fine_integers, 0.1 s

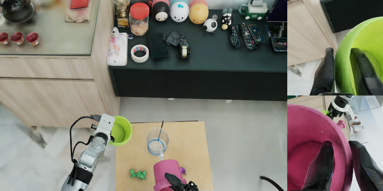R 208 -40 393, 59 81 -1, 17 -11 98, 19. L 442 178 347, 79 -9 -61, -31 -91 -27, 18. Camera 59 32 1295, 46 -1 -89, -5 -100 -2
20764,-3964,39259,8282,18696,19809,1884,44248,17761,34719,-26611,6221,-13398,1800

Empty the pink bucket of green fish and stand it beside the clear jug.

21818,-4787,39212,9501,18701,19608,0,44725,17875,35961,-26398,6134,-13867,0
